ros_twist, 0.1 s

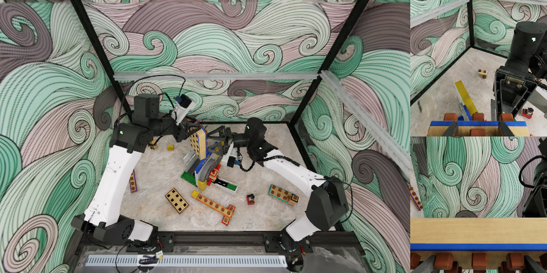R 290 47 360, -9 100 0, 0 0 100, 77. L 304 92 451, 46 -80 -37, -87 -50 -1, 36. Camera -116 52 876, 65 1 -76, 0 -100 -1

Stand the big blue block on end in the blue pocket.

right_twist: {linear: {x: 0.002, y: 0.001, z: -0.003}, angular: {x: 0.00, y: 0.00, z: 0.00}}
right_gripper: {position: 0.036}
left_twist: {linear: {x: -0.001, y: 0.004, z: 0.002}, angular: {x: 0.00, y: 0.00, z: 0.00}}
left_gripper: {position: 0.036}
